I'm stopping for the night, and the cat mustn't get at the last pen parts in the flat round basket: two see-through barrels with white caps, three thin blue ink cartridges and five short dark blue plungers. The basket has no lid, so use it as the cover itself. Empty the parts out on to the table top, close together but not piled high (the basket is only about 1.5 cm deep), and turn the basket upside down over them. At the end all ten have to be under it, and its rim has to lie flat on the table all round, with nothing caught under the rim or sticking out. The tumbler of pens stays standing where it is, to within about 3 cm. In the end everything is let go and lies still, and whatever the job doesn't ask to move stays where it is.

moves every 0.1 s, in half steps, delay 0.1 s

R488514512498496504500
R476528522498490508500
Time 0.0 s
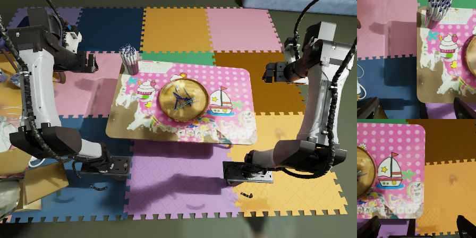C563 R591636362501589546600501495093 L414635371503588547600499496093

R459548536495484515491
R449560547493480520491
R445560552495480519495
R443558553496480521493
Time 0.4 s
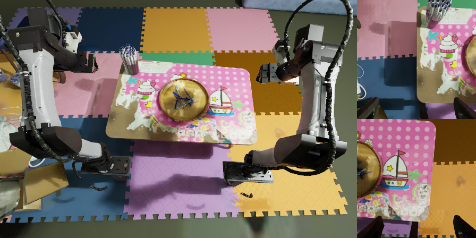C563 R584645368492591541600508504085 L414635371503588547600499496093

R441556554499480522493
R443554553499480522500
R441556554497480523494
R438556553497478523494
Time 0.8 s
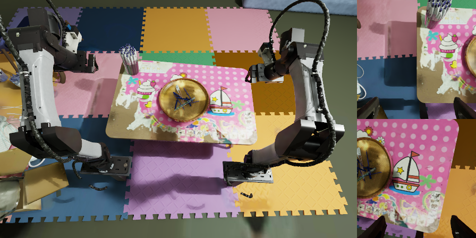C563 R577654375479590538598517513076 L414635371503588547600499496093

R439556550497478523500
R438558548497478523493
R438558548497478523493
R438556548497476523500
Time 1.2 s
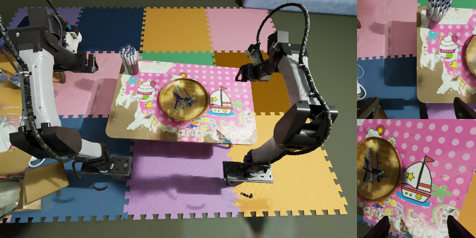C563 R568663383467589533594527522067 L414635371503588547600499496093

R437558547495476524494
R436558545496476525494
R438554544496476525500
R437550547498476524493
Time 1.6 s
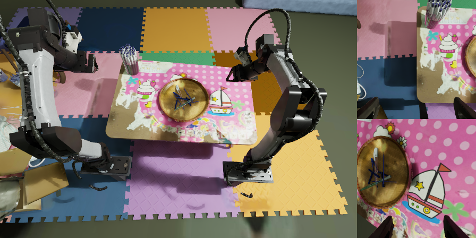C563 R560674390456586525588537529062 L414635371503588547600499496093

R435546548498474524493
R435542551501474525500
R435542551501474525494
R435544548499474526494
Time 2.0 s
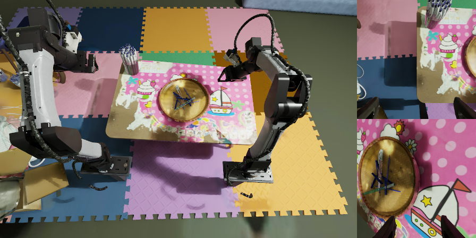C563 R552683398445582518581546537053 L414635371503588547600499496093

R436544545498476524500
R439542539498476524493
R444536531497478523493
R452528524496480521500
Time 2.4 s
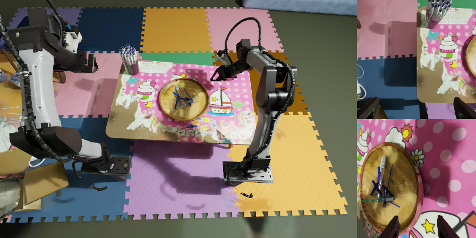C563 R544692406437577511572553545044 L414635371503588547600499496093

R457522518497484518500
R464518510496486516500
R470514501494488513500
R474512499493490511500
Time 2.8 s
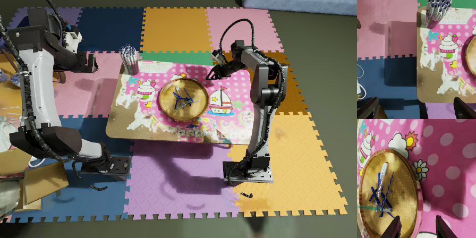C563 R540695411432573508566556550044 L414635371503588547600499496093

R477514497493490511500
R478514494490492511500
R478516494490492511500
R478516494490492511500
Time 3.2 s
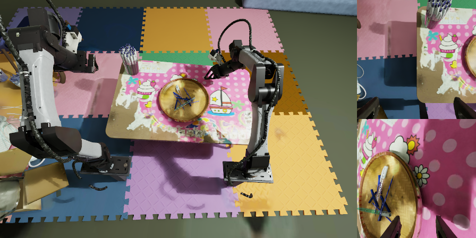C563 R538697413430571507564558551044 L414635371503588547600499496093

R477514493492492510500
R480510491491492508500
R485506486491494508500
R487504487492494507500
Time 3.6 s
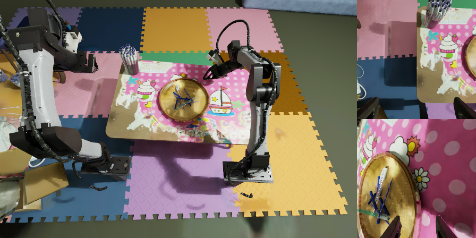C563 R537698414429570505562559552044 L414635371503588547600499496093

R488506484492496507500
R489506486491496505500
R489506486491496505500
R489506486491496505500
R489506486491496505500
R489506486491496505500
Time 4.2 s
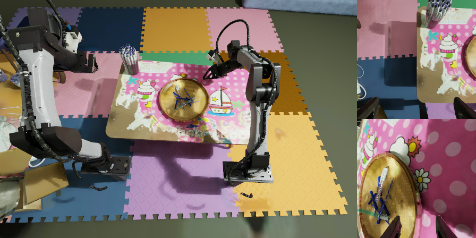C563 R537698413429570504561559552044 L414635371503588547600499496093

R490506487491496505500
R494504490495498503500
R497500495
hold
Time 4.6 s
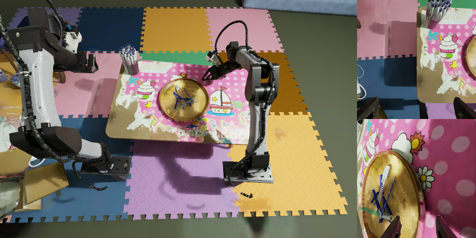C563 R536699412428569501560562551044 L414635371503588547600499496093

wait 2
R496510500
R489520502
R486528499
R485534495
R485534486
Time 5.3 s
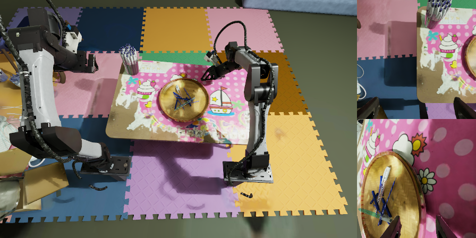C563 R534700412427569501559561553044 L414635371503588547600499496093

R484532484
R481522483498504501493
R475510485501504502493
R477502488505504501487
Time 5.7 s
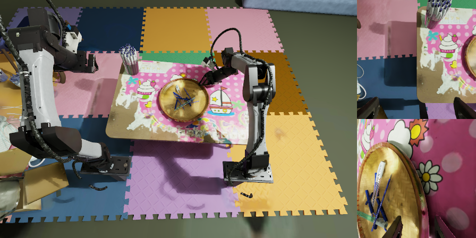C563 R531706409426567499558564551037 L414635371503588547600499496093

R479504484503504498491
R488508491502504496483
R496510498503504493488
R503508501503504493478
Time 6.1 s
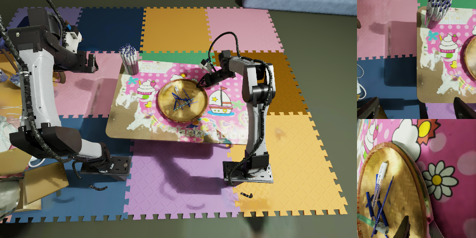C563 R527707406425566499557565551017 L414635371503588547600499496093

R507502503503504493484
R507500503501504495493
R511502503502504492494
R511502503502504492494
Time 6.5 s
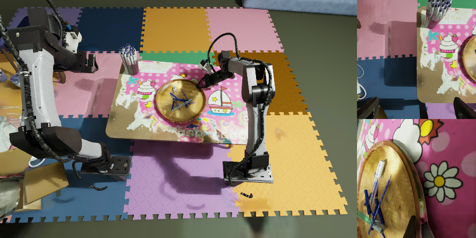C563 R527707406424566499556565551008 L414635371503588547600499496093

R542478528509504483494
R574454554514504477494
R593434570522504471494
R603432571524504470494
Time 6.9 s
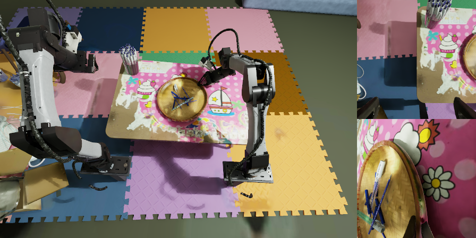C563 R531701413429570505560557557008 L414635371503588547600499496093

R589450545514504473494
R565466524506502475494
R546476510502500480494
R536476506503500482494
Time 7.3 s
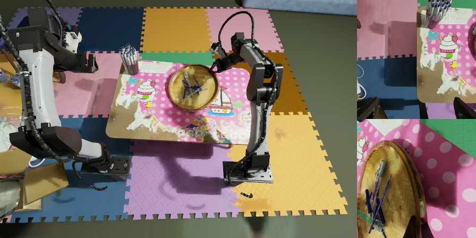C563 R543692421437577513567544560008 L414635371503588547600499496093

R533476508504500484494
R529476510507502484494
R525478511508502486494
R524480509506504487494
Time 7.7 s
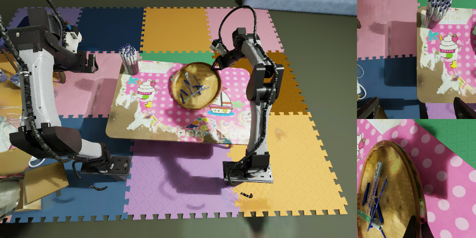C563 R545689422441580514568539562008 L414635371503588547600499496093

R524478509508504486494
R524474513511504487494
R524472513512502486494
R525468515514502485494
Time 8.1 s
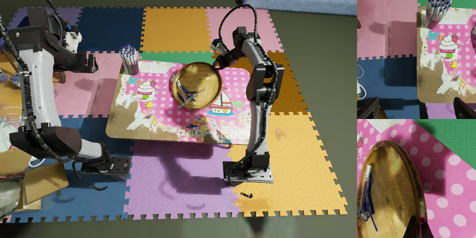C563 R546688422443581514569538562008 L414635371503588547600499496093

R523464514516502484494
R523462514516502484494
R523458514518504483494
R525452515519504482494
